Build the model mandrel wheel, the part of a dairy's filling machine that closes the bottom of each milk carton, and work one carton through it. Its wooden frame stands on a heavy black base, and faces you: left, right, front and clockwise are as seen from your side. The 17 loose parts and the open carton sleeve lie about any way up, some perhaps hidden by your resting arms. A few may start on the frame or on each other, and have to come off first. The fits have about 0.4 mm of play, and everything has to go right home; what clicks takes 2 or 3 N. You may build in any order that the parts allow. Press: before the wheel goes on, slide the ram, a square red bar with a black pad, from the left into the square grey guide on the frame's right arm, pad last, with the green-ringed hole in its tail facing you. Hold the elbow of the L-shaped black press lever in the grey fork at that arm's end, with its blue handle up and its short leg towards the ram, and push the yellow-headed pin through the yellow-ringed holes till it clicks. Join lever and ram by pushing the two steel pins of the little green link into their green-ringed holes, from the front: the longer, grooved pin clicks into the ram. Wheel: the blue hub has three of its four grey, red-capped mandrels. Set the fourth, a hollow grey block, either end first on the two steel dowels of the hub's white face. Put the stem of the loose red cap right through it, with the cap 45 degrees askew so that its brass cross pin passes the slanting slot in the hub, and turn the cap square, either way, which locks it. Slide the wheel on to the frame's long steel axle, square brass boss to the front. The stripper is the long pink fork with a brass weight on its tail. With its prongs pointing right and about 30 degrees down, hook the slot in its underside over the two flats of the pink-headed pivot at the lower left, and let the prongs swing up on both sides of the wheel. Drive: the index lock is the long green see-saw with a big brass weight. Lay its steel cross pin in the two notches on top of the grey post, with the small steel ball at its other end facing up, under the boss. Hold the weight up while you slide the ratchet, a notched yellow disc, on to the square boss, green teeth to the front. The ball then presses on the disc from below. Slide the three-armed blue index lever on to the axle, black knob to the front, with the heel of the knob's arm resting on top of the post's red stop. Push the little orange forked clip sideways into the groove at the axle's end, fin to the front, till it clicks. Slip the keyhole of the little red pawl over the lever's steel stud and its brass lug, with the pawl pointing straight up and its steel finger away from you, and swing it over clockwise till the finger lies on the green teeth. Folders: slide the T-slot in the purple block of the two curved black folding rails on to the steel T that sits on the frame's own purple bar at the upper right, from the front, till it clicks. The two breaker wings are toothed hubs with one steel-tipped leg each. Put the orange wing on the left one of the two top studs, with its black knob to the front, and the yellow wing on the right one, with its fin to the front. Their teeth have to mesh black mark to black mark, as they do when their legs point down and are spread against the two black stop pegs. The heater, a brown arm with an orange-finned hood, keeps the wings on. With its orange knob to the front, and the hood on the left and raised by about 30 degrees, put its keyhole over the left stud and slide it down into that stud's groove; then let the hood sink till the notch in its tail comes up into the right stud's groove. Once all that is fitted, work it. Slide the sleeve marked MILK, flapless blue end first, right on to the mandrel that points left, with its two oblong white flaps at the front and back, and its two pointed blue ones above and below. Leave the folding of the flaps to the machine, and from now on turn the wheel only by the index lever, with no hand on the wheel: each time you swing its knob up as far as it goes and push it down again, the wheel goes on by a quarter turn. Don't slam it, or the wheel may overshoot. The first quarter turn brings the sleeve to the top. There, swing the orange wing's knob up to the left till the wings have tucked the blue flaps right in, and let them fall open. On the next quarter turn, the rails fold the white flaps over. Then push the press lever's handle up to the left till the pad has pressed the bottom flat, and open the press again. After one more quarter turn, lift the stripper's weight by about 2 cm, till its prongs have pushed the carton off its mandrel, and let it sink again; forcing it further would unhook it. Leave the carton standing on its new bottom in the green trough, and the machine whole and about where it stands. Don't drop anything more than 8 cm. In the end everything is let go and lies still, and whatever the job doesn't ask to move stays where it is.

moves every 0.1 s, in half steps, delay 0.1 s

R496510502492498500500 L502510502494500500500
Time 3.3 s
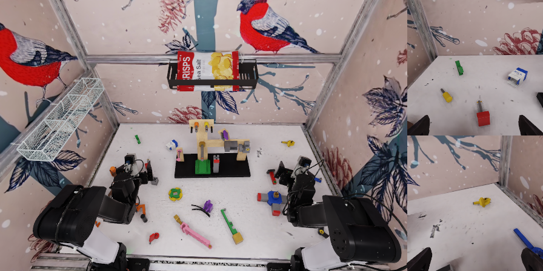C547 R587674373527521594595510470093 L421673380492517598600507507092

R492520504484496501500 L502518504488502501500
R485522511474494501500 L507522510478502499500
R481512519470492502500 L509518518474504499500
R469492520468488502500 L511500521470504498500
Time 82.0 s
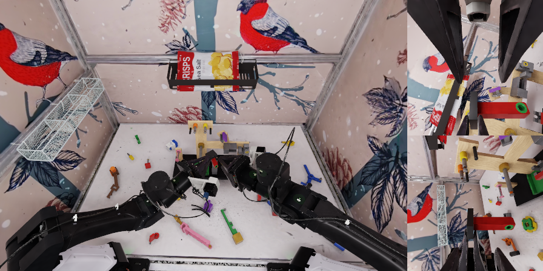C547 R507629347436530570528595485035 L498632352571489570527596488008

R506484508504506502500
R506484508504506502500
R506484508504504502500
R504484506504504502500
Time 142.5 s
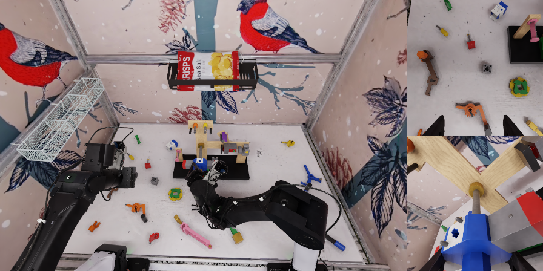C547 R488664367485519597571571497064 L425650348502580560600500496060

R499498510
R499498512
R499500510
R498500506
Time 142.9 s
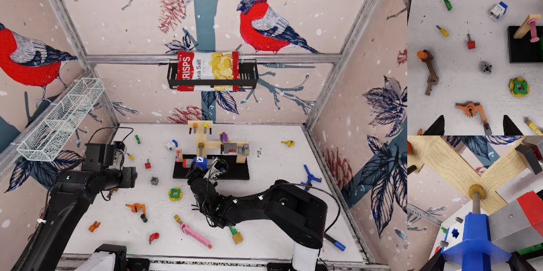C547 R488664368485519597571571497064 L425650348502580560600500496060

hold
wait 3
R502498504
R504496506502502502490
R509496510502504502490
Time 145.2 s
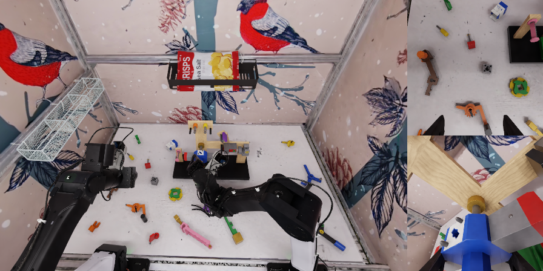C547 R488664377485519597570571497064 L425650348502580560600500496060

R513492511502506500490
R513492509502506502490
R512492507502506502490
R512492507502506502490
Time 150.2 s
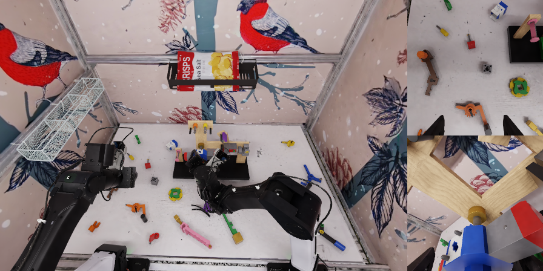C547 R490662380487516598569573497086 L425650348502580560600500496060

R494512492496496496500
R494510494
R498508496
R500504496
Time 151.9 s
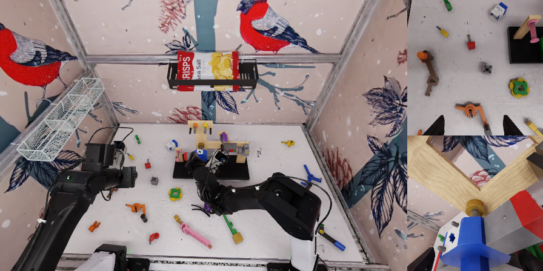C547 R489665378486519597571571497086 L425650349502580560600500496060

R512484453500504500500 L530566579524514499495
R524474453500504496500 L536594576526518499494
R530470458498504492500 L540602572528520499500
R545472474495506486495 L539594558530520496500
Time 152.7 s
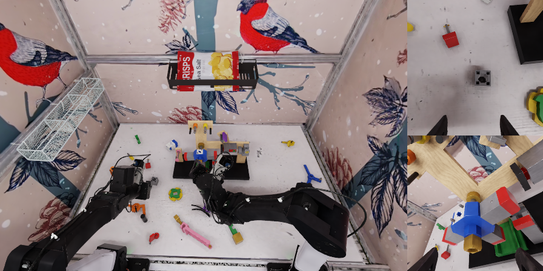C547 R494660366484525595576565495078 L431686358509575566599501485053

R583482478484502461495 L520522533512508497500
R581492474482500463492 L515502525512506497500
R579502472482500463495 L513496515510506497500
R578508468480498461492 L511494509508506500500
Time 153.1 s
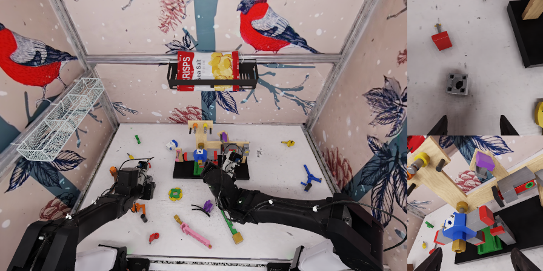C547 R505654362488533594584554492069 L432691362511573568599501483053

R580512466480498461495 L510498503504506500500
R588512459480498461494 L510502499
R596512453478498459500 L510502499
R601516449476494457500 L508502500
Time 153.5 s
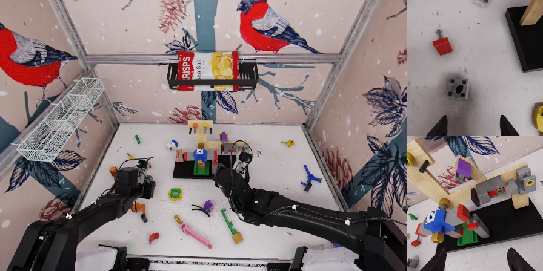C547 R516653357492541591590541489061 L432690363512571569598501483053

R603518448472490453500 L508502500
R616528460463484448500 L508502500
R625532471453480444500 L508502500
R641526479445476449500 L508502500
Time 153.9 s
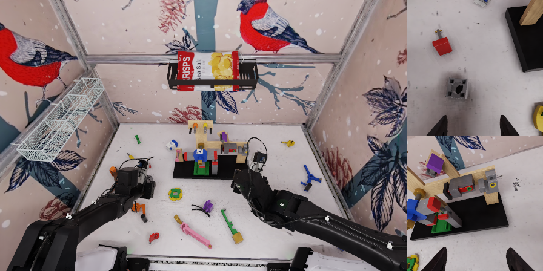C547 R532653350498553585596523488061 L432690363512571569598501483053

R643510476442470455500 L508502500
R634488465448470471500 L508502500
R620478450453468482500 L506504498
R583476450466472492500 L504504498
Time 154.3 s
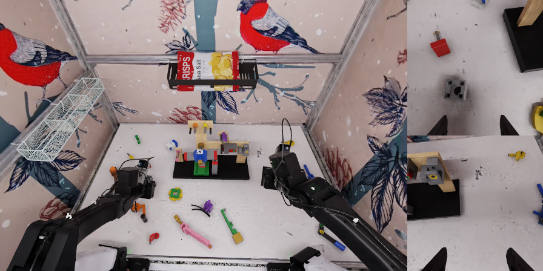C547 R558654349508573568599503486061 L433690363513571569598501481053

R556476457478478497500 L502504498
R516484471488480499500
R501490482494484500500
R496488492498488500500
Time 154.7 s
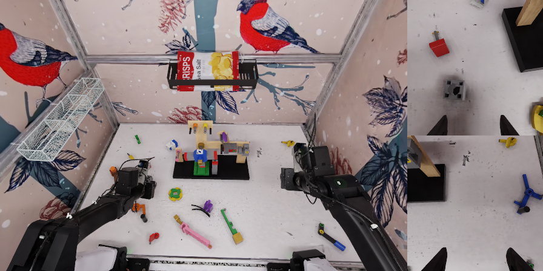C547 R569652344505580559600500491061 L433690363513571569598501481053

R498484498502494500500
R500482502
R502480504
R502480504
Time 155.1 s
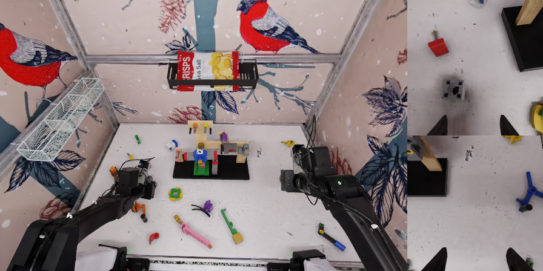C547 R568652343503582558600500494061 L433690363513571569598501480053

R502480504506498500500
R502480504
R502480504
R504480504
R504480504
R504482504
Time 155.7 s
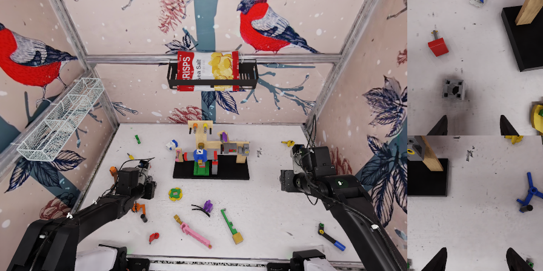C547 R568652343503581558600500495061 L433690363513571569598501480053

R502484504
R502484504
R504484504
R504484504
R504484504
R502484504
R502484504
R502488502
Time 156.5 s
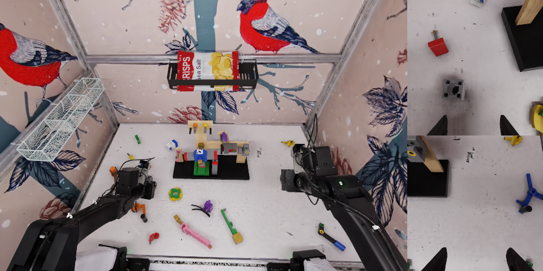C547 R568651343503581559600500495061 L433690363513571569598501480053

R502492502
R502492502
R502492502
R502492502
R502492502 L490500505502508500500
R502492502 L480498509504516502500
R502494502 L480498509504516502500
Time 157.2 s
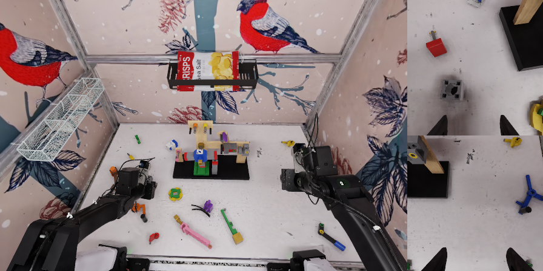C547 R568651343503581559600500495061 L433690363515571569598501478053

R502496500 L482498509504512502500
L488496509504510500500
L484496509504506500500
L480494509
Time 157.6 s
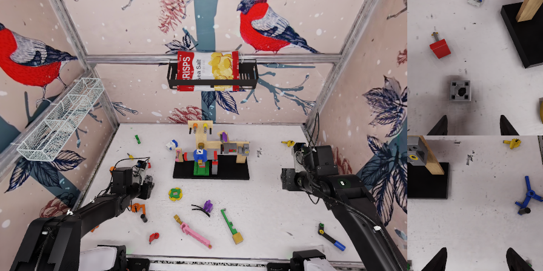C547 R568650343503580560600500495061 L430691364518571569596501474053

L482494509
L482494509502500500500
L484494509
L488492509
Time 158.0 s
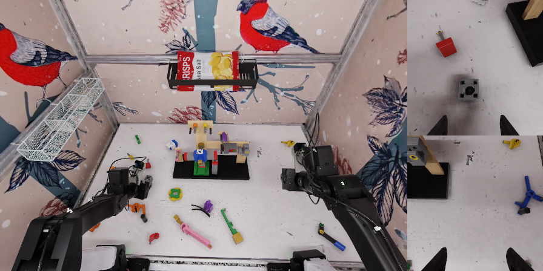C547 R568650343503580560600500495061 L427692364518571569596502473053

L495490510
L497488510
L497488510
L497486510
L497486510
L495486510
L497486510
L497486510
L495486510
L495486510
L495486510
L495486510
L495486510
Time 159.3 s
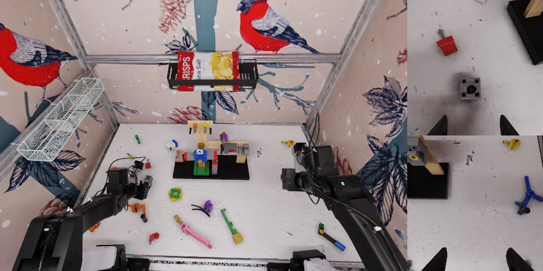C547 R568650343503580560600500495061 L427692364518571568596501473053

L497486510
L498490508
L500494504
hold
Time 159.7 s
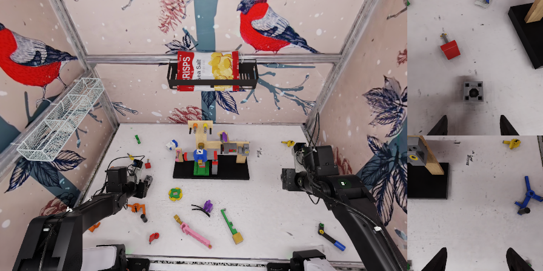C547 R568650343503580560600500495061 L426691365518570569596502473053

hold
L501498512504498498500
L503498522508498498500
L506508530508498498500
L508514534508498498500
L506514534508496498500
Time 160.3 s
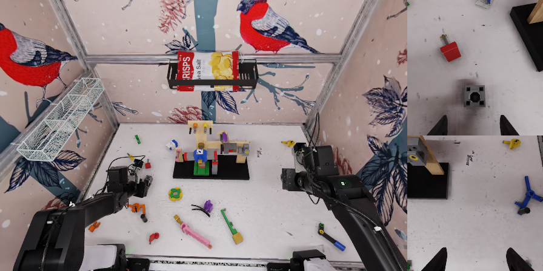C547 R568650343503580560600500495061 L426693367518570570596502474053

L505502526508496498500
L505498524508496498500
L503498522506496500500
L505508520
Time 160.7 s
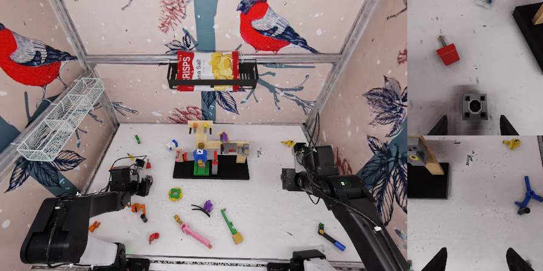C547 R568650343503580560600500495061 L427695370518568571596501474053

L505510516
L503508514
L503504512502496500500
L503504512
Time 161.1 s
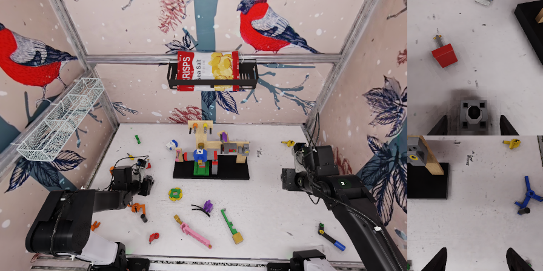C547 R568650343503580560600500495061 L428697371518569570596501474053

L503502510
L500502508
L500500506
L500498504
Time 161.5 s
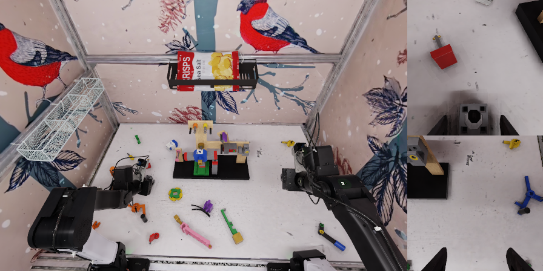C547 R568650343503580560600500495061 L428698372518569570596501474053

L500500504
hold
hold
hold
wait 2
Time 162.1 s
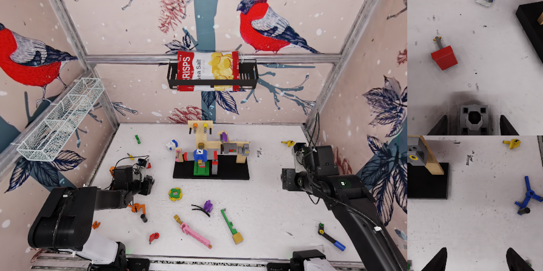C547 R568650343503580560600500495061 L428698372518568571597501474053

L500500502500498500462
L500500502500500500462
L500500500500500500479
L500498500500500500491
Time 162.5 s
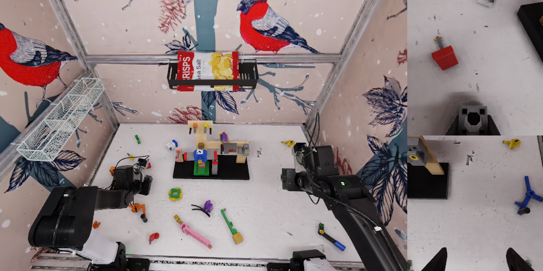C547 R568650343503580560600500495061 L428698373517568571597501475025

L500498500500500500491
L500498500500500500491
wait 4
L502496496496500500490
L501492490492500500490
L503474490490498499490
L505456490490494499490
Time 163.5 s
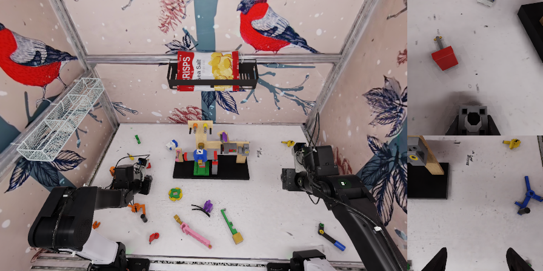C547 R568650343503580560600500495061 L428697373517569570597501475025

L524436493488490499490
L542428492486488499490
L557424485482486499490
L559426475480484499490
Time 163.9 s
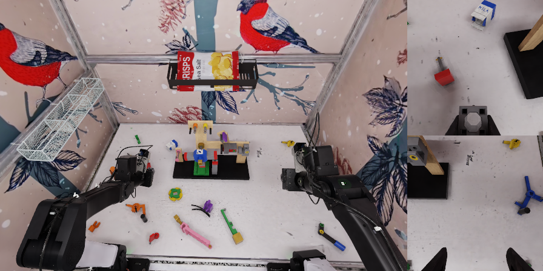C547 R568650343503580560600500495061 L434684375517569571597500477025

L554428461480482501490
L545428450482480503490
L537424438484478503490
L531416434488478503490
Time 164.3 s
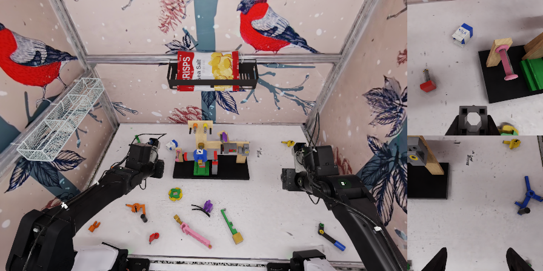C547 R568650343503580560600500495061 L448668373517570569598498479025

L533414446494476500490
L538414460498476498490
L560436493502474498490
L577456522504472496490
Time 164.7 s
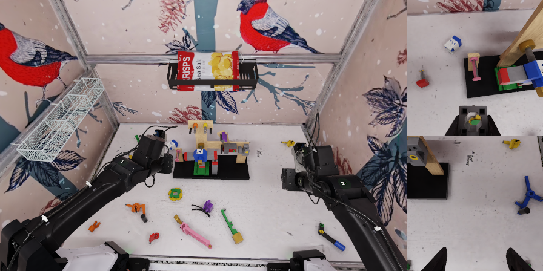C547 R568650343503580560600500495061 L460650367516568571598494484025

L602488541504474498490
L612504544504476498490
L600504543506480498490
L583500546508484496490
